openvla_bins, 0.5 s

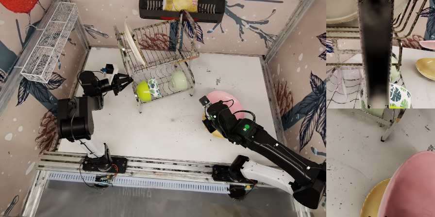R 203 23 856, -15 -29 94, 81 -58 -5, 8. L -155 -139 904, 94 -30 18, 35 82 -44, 18. Camera 951, 1 -47 -88

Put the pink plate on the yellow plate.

141 152 165 133 148 118 0 128 128 128 128 128 128 0
